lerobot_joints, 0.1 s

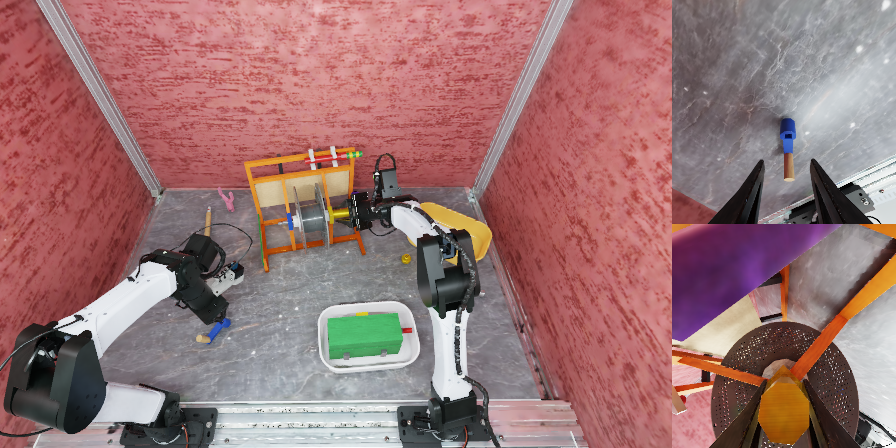R joints 12 125 98 -20 -43 90, 516 -76 136, 34 77 -54, -71 -16 -68, 34. L joints -15 80 55 -59 2 25, 236 238 90, 8 -5 -100, -64 -77 -1, 46. Camera -131 -60 883, 63 -1 -77, -1 -100 0
{"right_j1.pos": 11.9, "right_j2.pos": 125.2, "right_j3.pos": 98.1, "right_j4.pos": -19.8, "right_j5.pos": -43.4, "right_j6.pos": 90.1, "right_grip.pos": 37, "left_j1.pos": -15.0, "left_j2.pos": 80.1, "left_j3.pos": 54.9, "left_j4.pos": -59.1, "left_j5.pos": 1.9, "left_j6.pos": 25.0, "left_grip.pos": 50}

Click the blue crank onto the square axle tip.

{"right_j1.pos": 11.9, "right_j2.pos": 124.9, "right_j3.pos": 97.5, "right_j4.pos": -19.3, "right_j5.pos": -43.2, "right_j6.pos": 90.5, "right_grip.pos": 37, "left_j1.pos": -15.0, "left_j2.pos": 80.3, "left_j3.pos": 54.5, "left_j4.pos": -63.6, "left_j5.pos": 2.9, "left_j6.pos": 25.1, "left_grip.pos": 50}
